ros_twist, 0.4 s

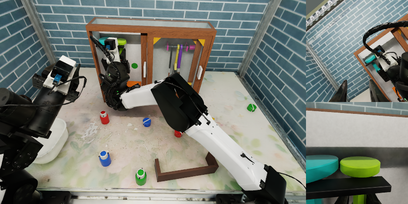R 500 116 233, 95 -11 31, -12 -99 2, 24. L 267 211 299, 92 -19 35, 5 -82 -57, 37. Camera -118 -12 522, 74 -2 -68, 1 -100 3

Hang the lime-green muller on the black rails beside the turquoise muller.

right_twist: {linear: {x: 0.001, y: 0.000, z: 0.001}, angular: {x: 0.01, y: 0.01, z: 0.00}}
right_gripper: {position: 0.030}
left_twist: {linear: {x: 0.000, y: 0.000, z: 0.000}, angular: {x: 0.00, y: 0.00, z: 0.00}}
left_gripper: {position: 0.037}
